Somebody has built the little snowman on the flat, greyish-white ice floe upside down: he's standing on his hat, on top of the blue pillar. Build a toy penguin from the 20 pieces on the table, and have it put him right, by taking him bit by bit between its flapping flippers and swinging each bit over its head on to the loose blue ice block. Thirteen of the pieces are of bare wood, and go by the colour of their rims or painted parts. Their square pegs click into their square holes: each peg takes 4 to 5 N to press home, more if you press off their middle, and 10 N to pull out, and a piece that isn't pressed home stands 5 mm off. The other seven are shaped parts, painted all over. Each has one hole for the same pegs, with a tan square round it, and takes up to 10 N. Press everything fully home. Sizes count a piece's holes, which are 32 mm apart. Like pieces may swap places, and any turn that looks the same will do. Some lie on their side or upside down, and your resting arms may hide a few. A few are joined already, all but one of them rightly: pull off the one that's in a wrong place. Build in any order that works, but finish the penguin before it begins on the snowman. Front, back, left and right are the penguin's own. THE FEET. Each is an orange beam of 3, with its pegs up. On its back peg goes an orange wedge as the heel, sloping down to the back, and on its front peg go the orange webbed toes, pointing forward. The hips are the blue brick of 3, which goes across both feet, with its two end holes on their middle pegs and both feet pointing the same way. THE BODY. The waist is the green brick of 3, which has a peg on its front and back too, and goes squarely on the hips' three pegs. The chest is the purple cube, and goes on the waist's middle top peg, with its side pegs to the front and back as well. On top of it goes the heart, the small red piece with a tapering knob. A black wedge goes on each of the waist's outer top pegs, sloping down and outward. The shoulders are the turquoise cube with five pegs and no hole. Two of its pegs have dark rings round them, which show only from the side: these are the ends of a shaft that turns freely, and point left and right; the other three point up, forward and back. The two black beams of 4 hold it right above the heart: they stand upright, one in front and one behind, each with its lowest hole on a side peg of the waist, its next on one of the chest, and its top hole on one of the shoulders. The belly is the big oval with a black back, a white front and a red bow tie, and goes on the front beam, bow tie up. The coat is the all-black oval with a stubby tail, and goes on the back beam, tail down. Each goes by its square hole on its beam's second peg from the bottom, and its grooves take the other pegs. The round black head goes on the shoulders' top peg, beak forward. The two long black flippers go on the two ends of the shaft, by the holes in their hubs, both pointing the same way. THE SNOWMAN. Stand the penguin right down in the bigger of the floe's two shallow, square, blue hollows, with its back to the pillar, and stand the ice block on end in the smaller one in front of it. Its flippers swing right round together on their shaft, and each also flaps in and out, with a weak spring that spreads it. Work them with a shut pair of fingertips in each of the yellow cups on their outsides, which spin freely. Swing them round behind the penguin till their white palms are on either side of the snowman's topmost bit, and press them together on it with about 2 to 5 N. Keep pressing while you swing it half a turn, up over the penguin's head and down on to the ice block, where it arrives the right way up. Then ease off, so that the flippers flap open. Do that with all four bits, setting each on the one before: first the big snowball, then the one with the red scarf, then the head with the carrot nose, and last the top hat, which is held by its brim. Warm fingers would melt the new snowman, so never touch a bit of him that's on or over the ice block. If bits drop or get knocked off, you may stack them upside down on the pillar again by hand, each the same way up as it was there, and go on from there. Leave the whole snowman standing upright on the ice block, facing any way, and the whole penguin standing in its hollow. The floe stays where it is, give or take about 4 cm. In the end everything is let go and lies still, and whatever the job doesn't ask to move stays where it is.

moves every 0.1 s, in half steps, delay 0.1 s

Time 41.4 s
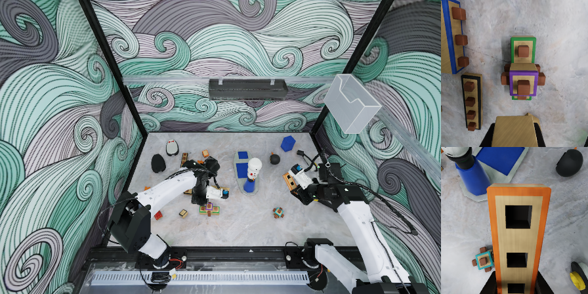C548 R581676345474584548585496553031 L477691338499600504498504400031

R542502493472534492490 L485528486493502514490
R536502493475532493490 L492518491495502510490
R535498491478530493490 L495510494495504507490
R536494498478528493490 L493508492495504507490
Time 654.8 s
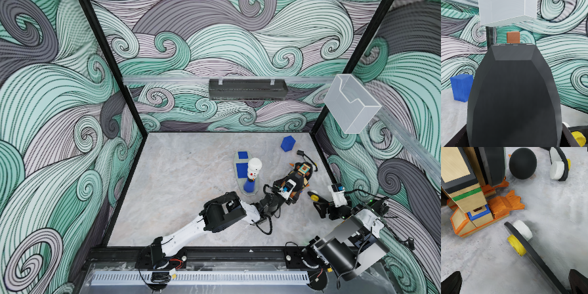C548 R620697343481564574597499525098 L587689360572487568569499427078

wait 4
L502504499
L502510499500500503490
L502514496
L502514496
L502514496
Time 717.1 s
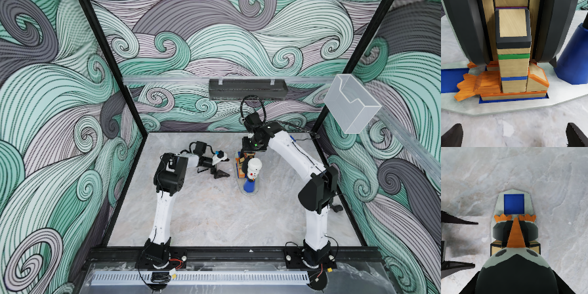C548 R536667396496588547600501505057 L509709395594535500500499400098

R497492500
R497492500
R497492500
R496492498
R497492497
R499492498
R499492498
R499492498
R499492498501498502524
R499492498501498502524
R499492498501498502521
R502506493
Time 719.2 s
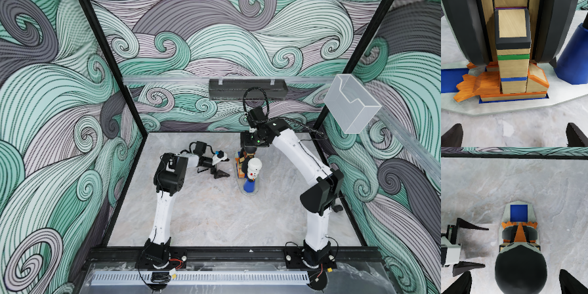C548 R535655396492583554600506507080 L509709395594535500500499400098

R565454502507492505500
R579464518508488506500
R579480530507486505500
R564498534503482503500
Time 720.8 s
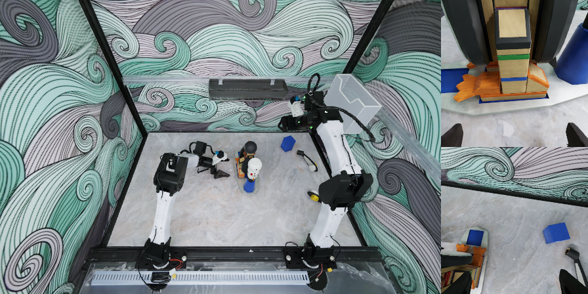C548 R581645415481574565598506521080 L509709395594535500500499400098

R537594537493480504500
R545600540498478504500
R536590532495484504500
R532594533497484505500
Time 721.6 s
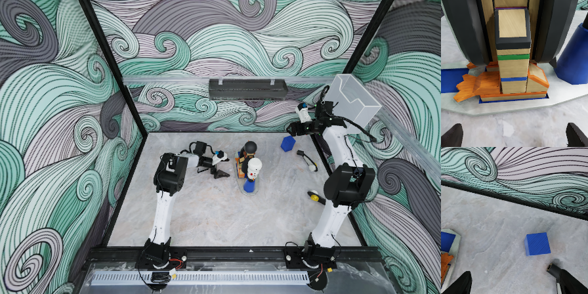C548 R596659424478569569596502529080 L509709395594535500500499400098

R524606527501484504500
R529620528501484504500
R518608521497486505500
R522610523497488505500
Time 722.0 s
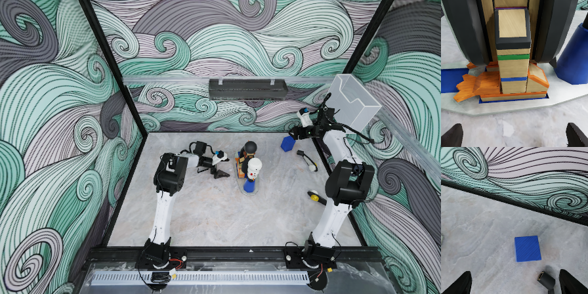C548 R602667427478566572595498531080 L509709395594535500500499400098

R517604520500486506500
R516608518500486506500
R513604512495488507500
R505598512494488508500
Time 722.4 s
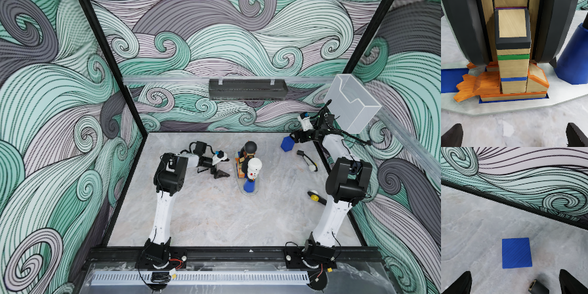C548 R606675431477563574594495533080 L509709395594535500500499400098

R496590511492488509500
R494588508491490508500
R493590504489490509500
R492588499487492509500
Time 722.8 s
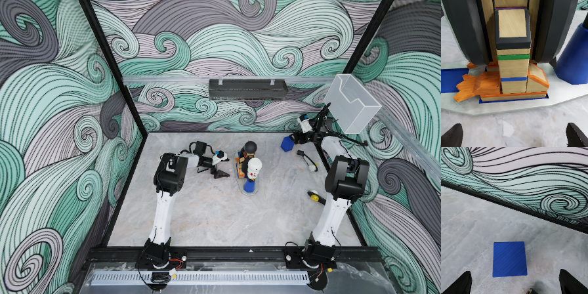C548 R607679434477561576594494534080 L509709395594535500500499400098

R490586498487492509500
R489586496485492510500
R487588498484492509500
R488590495482492510500
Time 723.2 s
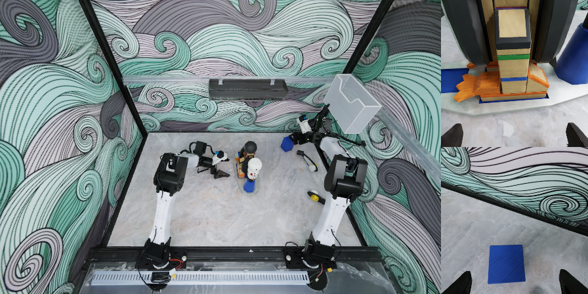C548 R608681436477560577594492534080 L509709395594535500500499400098

R488584492482492510500
R491574492485492510500
R489566491487492509500
R489564491487492509500
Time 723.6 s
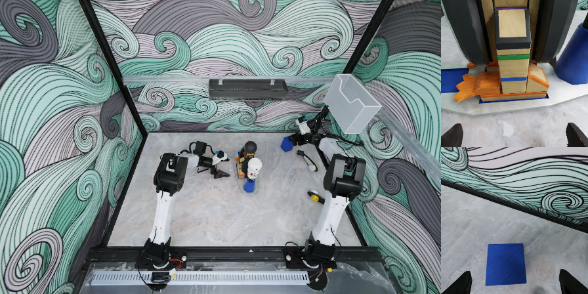C548 R608684436477561576594493534080 L509709395594535500500499400098

R490566488485492510500
R490568488484492509500
R490568488484492509500
R490568488485492510500
R490568488485492510500
R490568488484492509500
R487568488484492509500
R488568486484492509500
R490568488482492510500
R500500500500500500500
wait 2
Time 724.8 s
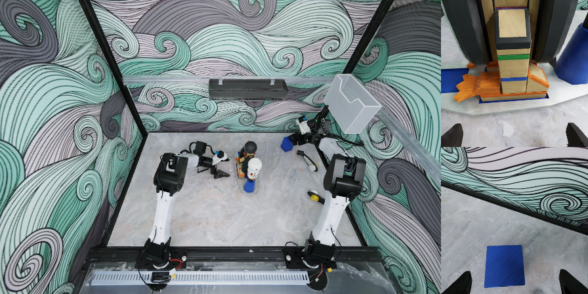C548 R608683437478560577594492533080 L509709395594535500500499400098

R496506495
R493508495
R493508495497496503500
R493508495497496503500
R493508495497496503500
R493508495497496503500
R493508495497496503500
R493508495497496503500
R493508495495496504500
R493508495495496504500
R493508495
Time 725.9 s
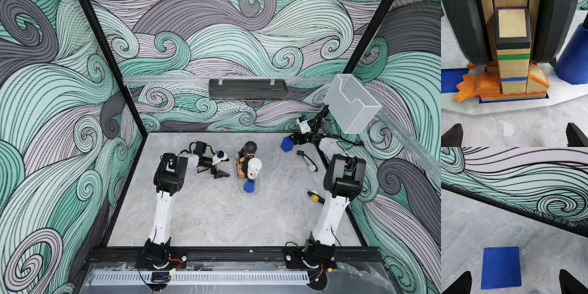C548 R609683437479559578594491533080 L509709395594535500500499400098

R496506495
R497506497
R497506497
R496514495
R495522494494496505500
R492538491490494506500
R490554488487494509500
R490570485482492510500
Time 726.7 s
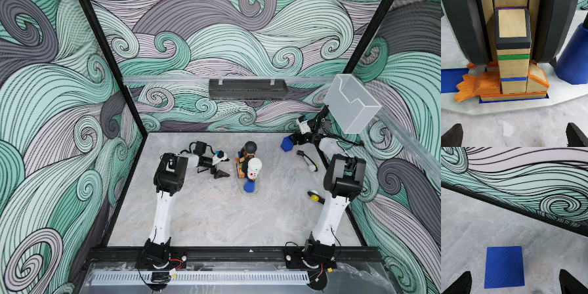C548 R608683437477559577594492534080 L509709395594535500500499400098

R488580484479492510500
R490586482478494511500
R491590484477494510500
R494588484477496510500
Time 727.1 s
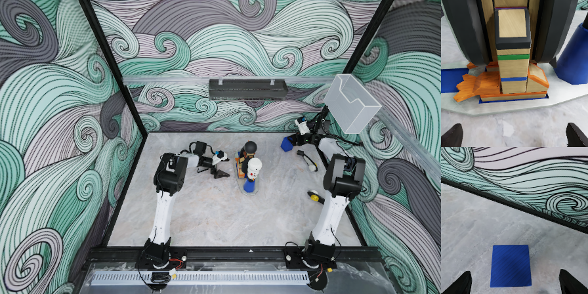C548 R606685436473560575593495537080 L509709395594535500500499400098

R494580484479496510500
R496558490485498505500
R500538494491500502500
R503538495491500502500
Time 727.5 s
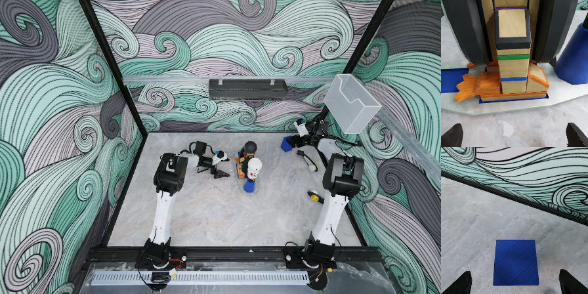C548 R606688435472562573592498538080 L509709395594535500500499400098

R506538495491500502500
R503538495491500502500
R503538495491500502500
R503538495491500502500
R503538495491500502500
R503538495491500502500
R502536496491500502500
R500536494491500502500
R499530496493500504500
R499520496
R499518496
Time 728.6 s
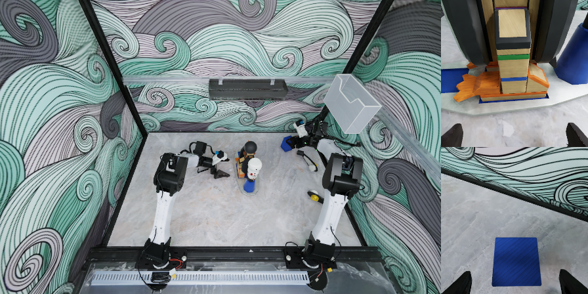C548 R606691435471563572592499538080 L509709395594535500500499400098

R499518496
R499518496
R499518496
R499516496
R499514496
R500508497
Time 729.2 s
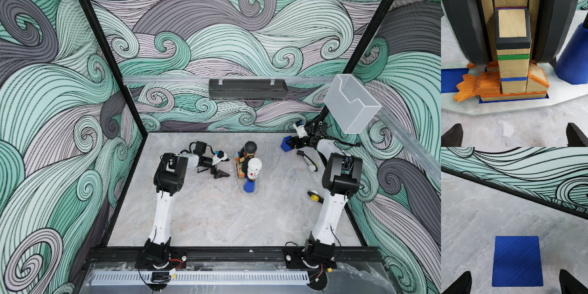C548 R606692435471564571592499538080 L509709395594535500500499400098

R500504497
R500504497
R500504497
R500504497
R500504497
R500504497
R500504497
R500504497
R500504497
R500504497
R502504499
R503500500
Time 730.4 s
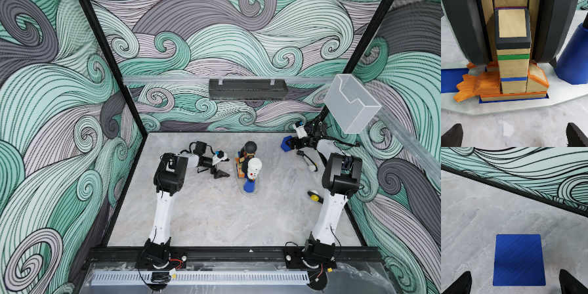C548 R605693435470564571592500538080 L509709395594535500500499400098

R504496502502502499500
R504494502
R503494503
R503494503
R503494503
R503494503
R503494503
R503494503
R503492503
R503492503
R503494503
R503494503
R503494503
R503494503
R503494503
R503494503
R501502507
R500510513
R497524518
R496534522
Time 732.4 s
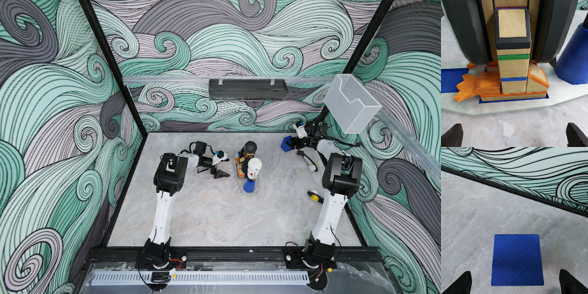C548 R606693435471564571593500538080 L509709395594535500500499400098

R497534521
R496524522
R493510525
R491502526506500498500
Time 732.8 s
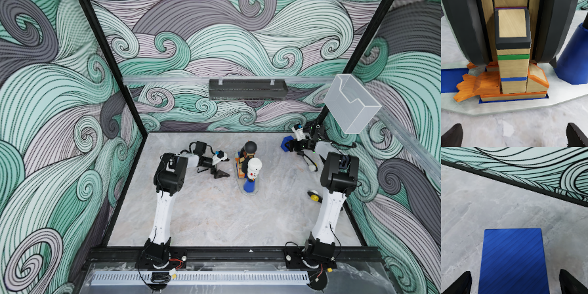C548 R606700436471566570593502537080 L509709395594535500500499400098

R490500525506500498500
R488500523
R490502525
R490504525
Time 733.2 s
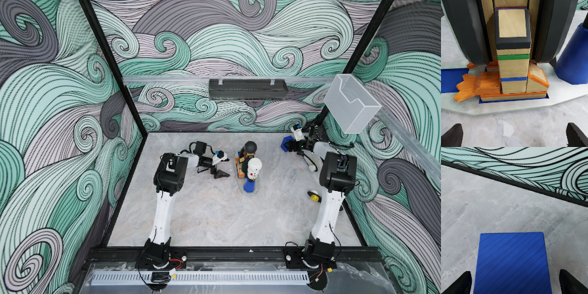C548 R606702438472566570593501536080 L509709395594535500500499400098

R491500521
R492496518
R493492517
R493490517
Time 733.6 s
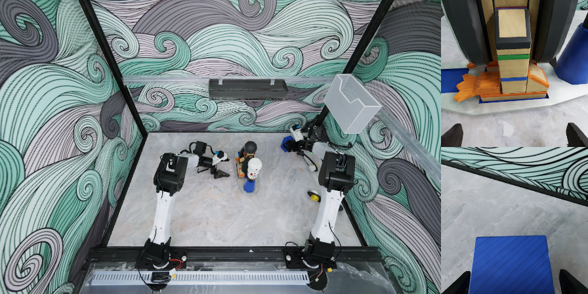C548 R605703439472566570593501536080 L509709395594535500500499400098

R492492515
R493492514
R494494511
R495496510
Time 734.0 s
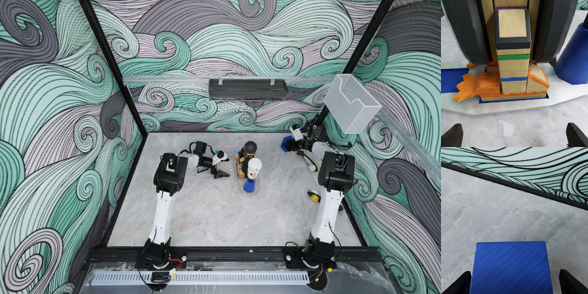C548 R605703440472565571593500536080 L509709395594535500500499400098

R497496508
R497496508
R497496508
R497496508
R497496508
R497496508
R497496508
R495496507
R495498504
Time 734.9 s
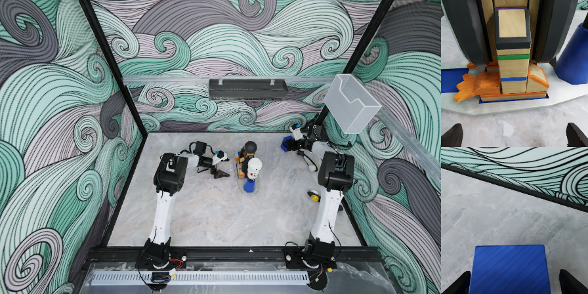C548 R605702440472565571593500536080 L509709395594535500500499400098

hold
hold
hold
hold
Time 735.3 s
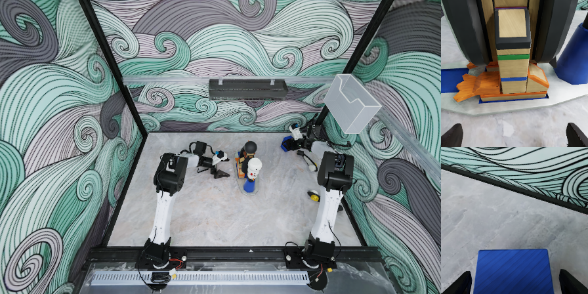C548 R604702441472564571593500537080 L509709395594535500500499400098

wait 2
R502500499500500500460 L500494500496498501500
R502500499500500500460 L500490497493498501500
R502488499500500500460 L501478489484496503500
R502476499500500500460 L500466484474494504500
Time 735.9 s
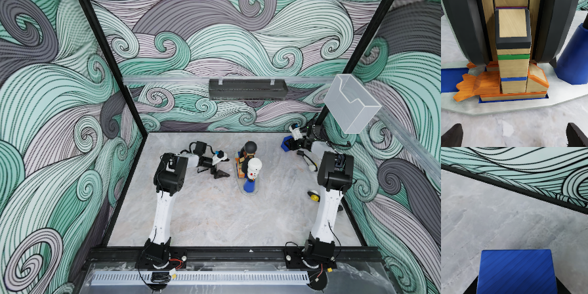C548 R604702441472564571593499537052 L509709395594535499500497400098

R500460494500498500460 L500446476464492505500
R496444490502498499460 L499428472457492505500
R489436469506496495490 L501420467451490505496
R482428452509492492490 L503422463447490506500
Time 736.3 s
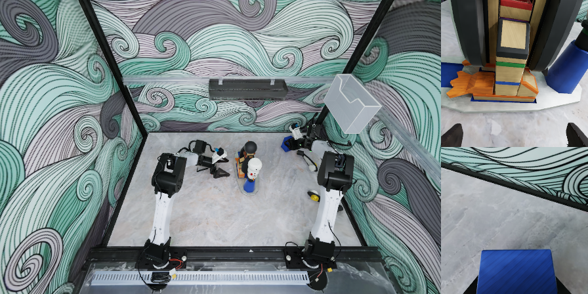C548 R604702440472566570593501537052 L508704392593537497504480402097

R474424427512490490490 L504432465450490506495
R468420420518486487490 L505440469456492507500
R465422419524486485490 L502446472460492506500
R475428453525488486490 L501456480471494504500
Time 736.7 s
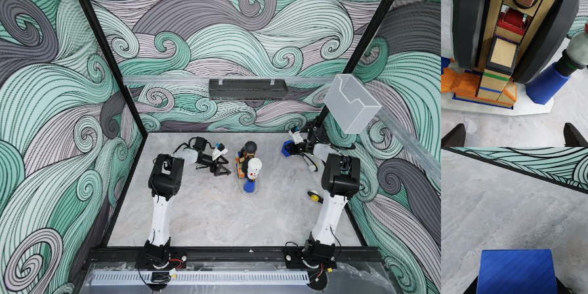C548 R601700428472569567592500539052 L509697387592539492510459409093

R478430456528488486490 L501454480473494502500
R478432450528488486490 L503450479473494502500
R473436426527486485490 L504444478471494504500
R477434449524488488490 L506448482479496503500
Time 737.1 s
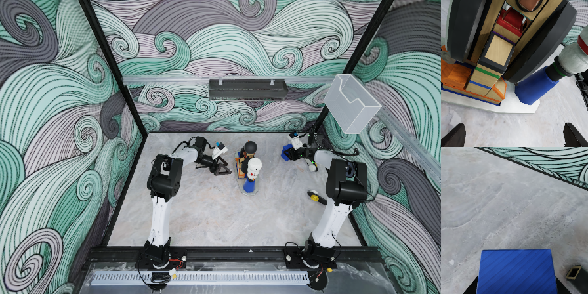C548 R597697417472567568590494543052 L508694384591540489514445418093

R477430452528486486490 L504446480479496503500
R475436447528486486490 L503450479476494503500
R471446424525486483490 L502448475471494504500
R476446444524488488490 L503452479477496501500
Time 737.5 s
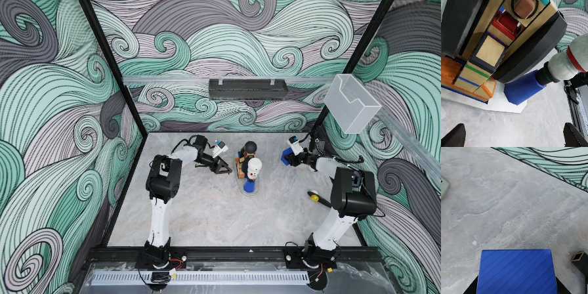C548 R594694407471565571587488547052 L508690381590541486518436426093

R475442447525486486490 L503450479477496501494
R477444443528486486490 L503450476474494504494
R470450423527484485490 L503444473471494504500
R474454443524486488490 L504448478479496503500
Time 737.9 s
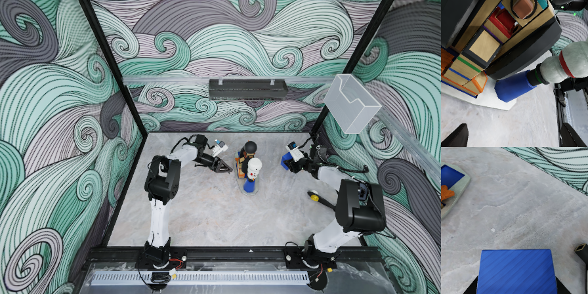C548 R590691396471562573584481551052 L508687379590541484522427435087

R471448448528486486490 L503448479477496501500
R467452444529484485490 L502450475474494504500
R461454425529482485490 L501448470471494504500
R470456444526486488490 L502450475477496501500
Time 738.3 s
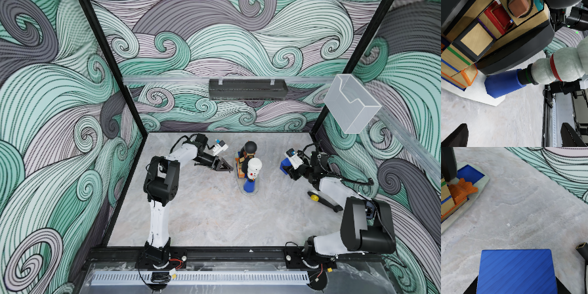C548 R585687386469558575580473554052 L508684376589542481526420445087

R470452450529486488490 L502448475477496501500
R466458445529484485490 L502448475474494504500
R458460428531482484490 L502444469471494504500
R468460445528486486490 L503448473477494501500
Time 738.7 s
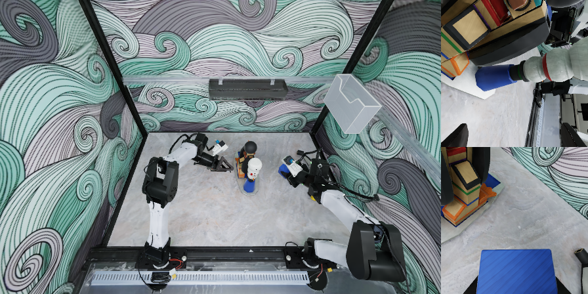C548 R579683377466552578574463557052 L508681373588542478530415457087

R471462445528486489490 L502448475476494503495
R470470441525488489490 L502448472473494502495
R461474425526484491490 L501448467469494503500
R470476441522488492490 L502450472476496503500
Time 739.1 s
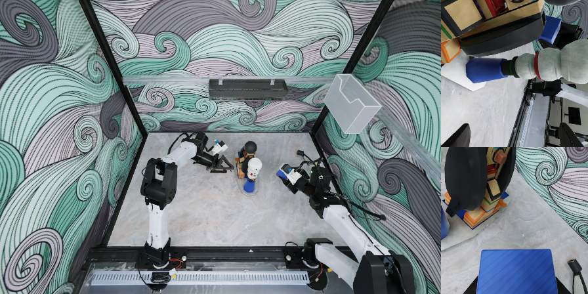C548 R574678368462544581567453557052 L508677370588542476534411468083

R474476443523490493490 L502448472476496503500
R472480440522490492490 L501446470473494502500
R466482424523488493490 L500444466469494503500
R478480445520492493490 L501450470476494503500
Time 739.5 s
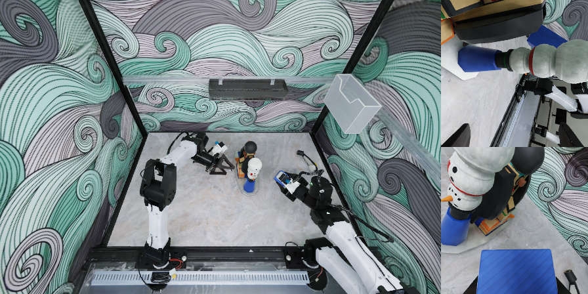C548 R567673358456536583562445556052 L508674367587542473538410481083

R481482448520494496490 L502450469476494503495
R478488445517494496490 L501450467473494502495
R468486430521490497490 L500450463470494505500
R482486449517496498490 L499456469476494503500
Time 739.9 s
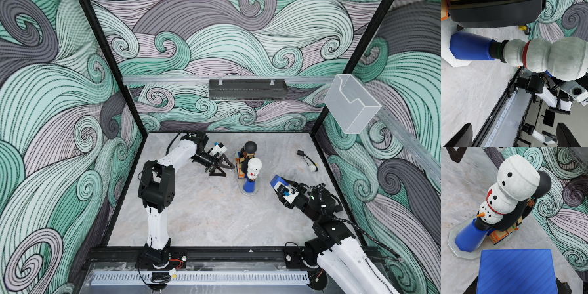C548 R561669348449527582556438555052 L508670364586542471542409493079

R482482460517500501490 L499452469474494504500
R473488465515502503490 L500450466471494504500
R459478456521500506490 L499450462467494505500
R452470472523502509490 L499452459466492506500
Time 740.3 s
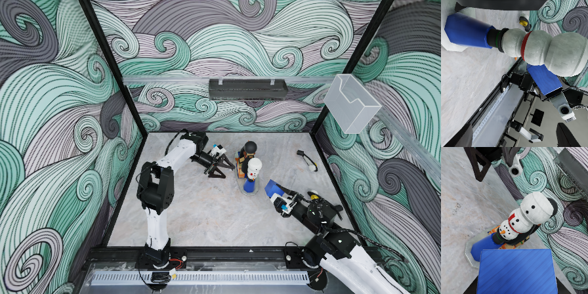C548 R553666338441521578549433556052 L507668361585542469546411505079

R455462500523512514490 L499452459464492507500
R449454515524514519490 L499452459464492507500
R469454519520516520490 L500460466473494505500
R464442513522512526490 L498462467473494505500
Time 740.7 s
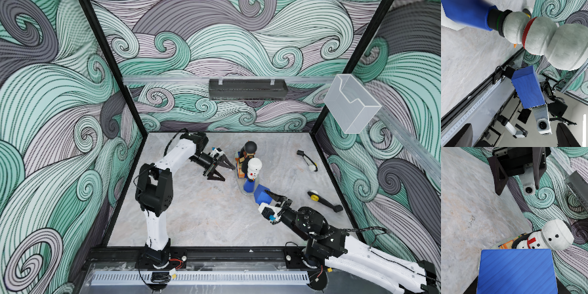C548 R541668333437519575543428555052 L507664357584541465550416520079

R454432511522510529490 L498462464471494506500
R432434504522504529490 L497462460468492506500
R451442505518504524490 L498464467474494504500
R456422507519504531490 L497466466474494504500
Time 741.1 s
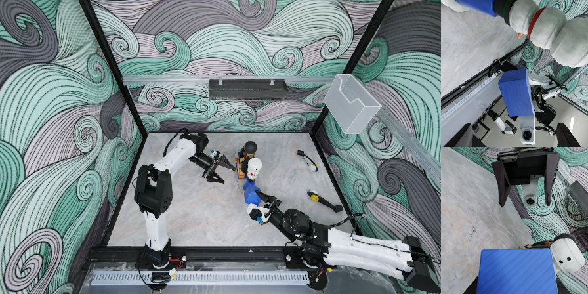C548 R530669333437517576543426552052 L507662354584541463552421531079

R458406507520504535490 L497472466473494505500
R450404503517502535490 L497474466473494505500
R463420503515502529490 L498476470477496504500
R477432510514504525490 L498478473481496503500
